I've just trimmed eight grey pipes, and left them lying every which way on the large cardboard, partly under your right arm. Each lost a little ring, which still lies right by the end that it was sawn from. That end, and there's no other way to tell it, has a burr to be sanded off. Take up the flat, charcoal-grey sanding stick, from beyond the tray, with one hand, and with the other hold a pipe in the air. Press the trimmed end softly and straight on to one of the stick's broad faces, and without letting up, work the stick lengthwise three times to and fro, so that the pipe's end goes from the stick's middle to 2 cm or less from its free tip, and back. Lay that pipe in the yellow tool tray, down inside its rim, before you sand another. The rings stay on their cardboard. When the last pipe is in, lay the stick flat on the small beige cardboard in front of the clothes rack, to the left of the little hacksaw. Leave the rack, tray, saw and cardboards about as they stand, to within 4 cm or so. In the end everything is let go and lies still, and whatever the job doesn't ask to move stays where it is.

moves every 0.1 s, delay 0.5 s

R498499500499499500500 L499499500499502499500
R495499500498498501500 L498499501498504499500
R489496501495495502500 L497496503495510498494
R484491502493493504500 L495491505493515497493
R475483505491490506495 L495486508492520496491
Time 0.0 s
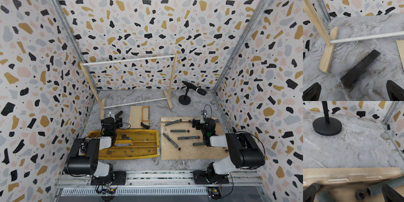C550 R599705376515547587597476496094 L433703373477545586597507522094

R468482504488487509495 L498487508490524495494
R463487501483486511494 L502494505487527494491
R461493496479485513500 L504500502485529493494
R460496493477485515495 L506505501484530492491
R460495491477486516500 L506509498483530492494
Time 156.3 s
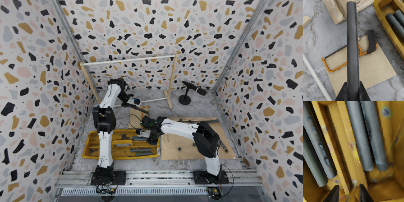C550 R504710334485599498521505598028 L472688387554584493461517409014

R514468525514532512500
R516469524513532512500
R516469524514533511500
R516470523514533511500
R517471522514533510500
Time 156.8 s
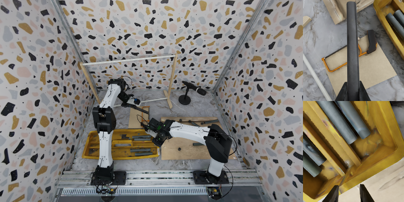C550 R515708333488599508553500585030 L472688387554584493461517409014

R520473521513533509500
R522474521513533509500
R523475521514533508500
R524475519514532508505
R524476519514532508505
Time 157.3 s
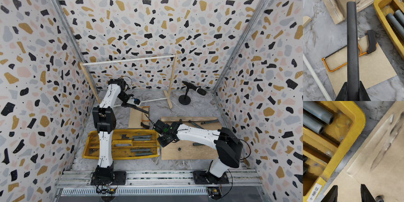C550 R526706333493598516579495561032 L472688387554584493461517409014

R525477519514532507500
R525478519514533507500
R526479518514533506500
R526479517513532506500
R527480517513532505500
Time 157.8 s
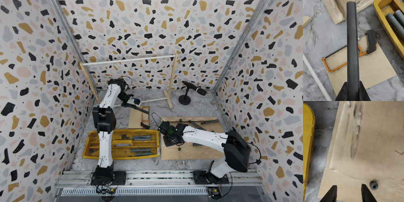C550 R537705332502598522595492530035 L472688387554584493461517409014

R528480516514532505500
R528482515514532505500
R529483514514532504500
R529483515514531504500
R529484515514531503500
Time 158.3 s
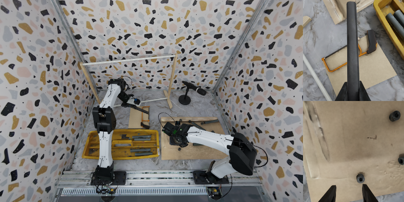C550 R548704331512597523599489494036 L472688387554584493461517409014

R530484514514531503505
R530484514514531502505
R530485513513530502500
R531486513513530501500
R531487512513529500500
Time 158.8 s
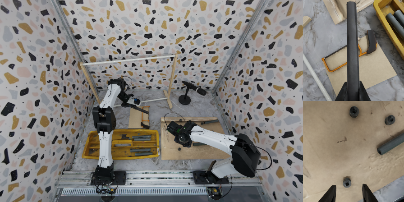C550 R559704331522595520590488458036 L472688387554584493461517409014

R531488511513529500500
R532488511513529499500
R532489511513529499500
R523488512512521499500
R521489511512518499500
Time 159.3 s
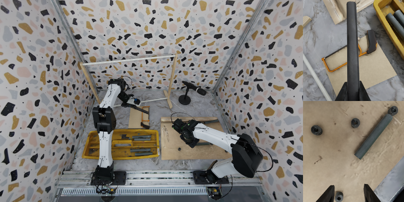C550 R570704330531594512569487428041 L472688387554584493461517409014

R520490511511516498500
R521490512511516498500
R517490512510513498500
R515490512510511498500
R514491511509510498500
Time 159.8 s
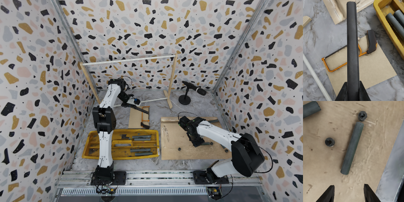C550 R579704329536593503541487410041 L472688387554584493461517409014

R515491512509510498500
R515492512509509497500
R512492512509507497500
R511492512509506497505
R512492512509506497505
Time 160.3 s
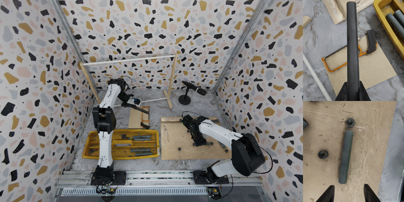C550 R584704329537593498525488404041 L472688387554584493461517409014

R511491512509505498500
R509491512508503498500
R507491512508502497500
R507491512508501497500
R506491512508501498500
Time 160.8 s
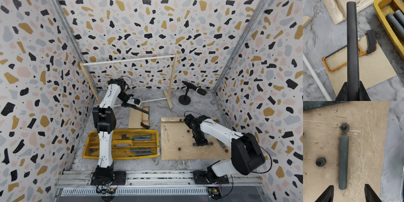C550 R587704329537593495516489402044 L472688387554584493461517409014

R506491512509501498500
R505492512508501498500
R503492511508501499500
R501494509506500500500
R499496507504500501500
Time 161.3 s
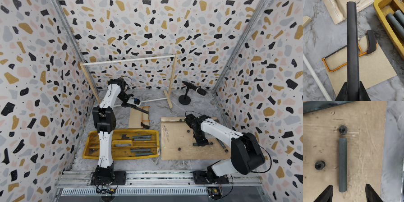C550 R588704329538592494514488402045 L472688387554584493461517409014

R498498505
R498499503
R498500502
hold
hold
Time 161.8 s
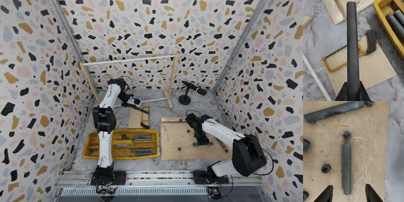C550 R589703331540592499513494401045 L472688387554584493461517409014

hold
hold
R500505499
R501510499
R502523500
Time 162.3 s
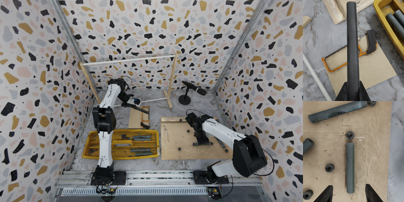C550 R589702332540592501512496401045 L472688387554584493461517409014

R504536498
R504544496497499499500
R503546498
R501538501
R500532502
R500524501
R501520499
R502515496
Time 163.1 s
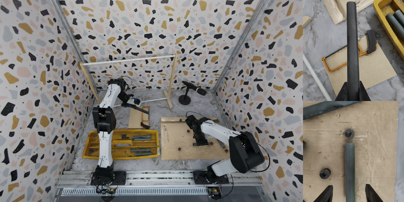C550 R590710332540592500511496401045 L472688387554584493461517409014

R503511494
R503508493497498499500
R503507492497498499500
R504507491496499499500
R504506491496499498500
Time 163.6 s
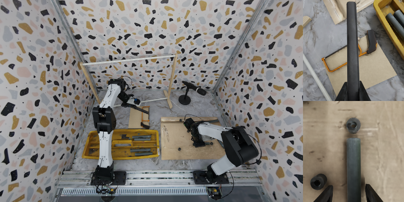C550 R590720333539592502512498401045 L472688387554584493461517409014

R503505493497499499500
R502503495
R502503495498499499460
R502503495498500499460
R500502497498500500473
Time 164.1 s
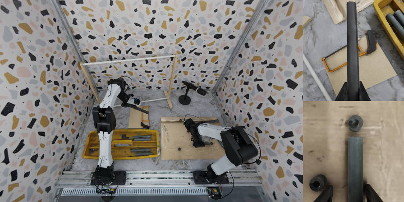C550 R590722334538592503512498401045 L472688387554584493461517409014

R500502497498500500482
R500502497498500500482
R499502497498500500482
R499497497
R500492497
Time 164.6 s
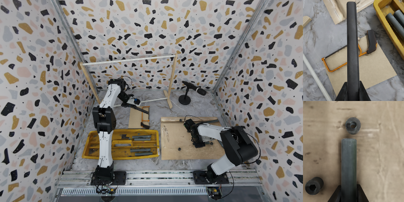C550 R590722333540592502513497401019 L472688387554584493461517409014

R500477497
R499462497
R498463501
R491459506504498501490
R486459505504496500490
R486462506504497500490
R476468513509494500490
R470476517513492500490
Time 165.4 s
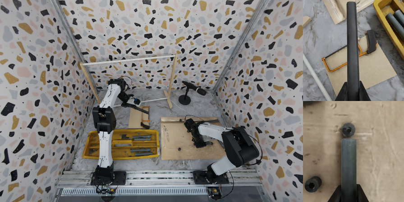C550 R591717332540591500513494401019 L472688387554584493461517409014

R468482517514492499490
R465482523516492500490
R462482528519492501490
R464483529518492502490
R461484529518491502490
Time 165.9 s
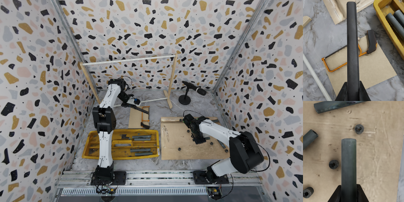C550 R585707335540591507520499402019 L472688387554584493461517409014

R459483530519491503490
R460483528518491503490
R456482526519491504490
R454481525520490505490
R456481523519491505490
